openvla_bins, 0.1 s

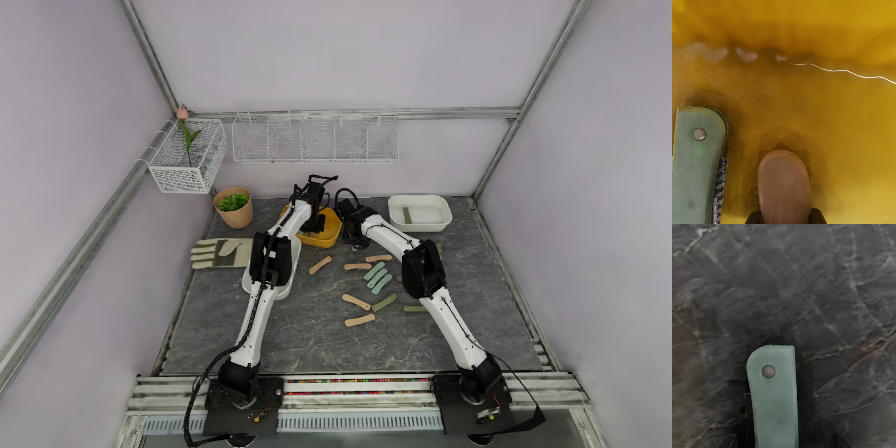R 83 61 1063, 9 26 96, 98 13 -13, 45. L -93 23 1086, -1 37 93, 99 10 -3, 23. Camera 875, 1 -64 -77

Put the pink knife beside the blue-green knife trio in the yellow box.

128 128 128 128 128 128 126 128 128 128 128 129 127 0
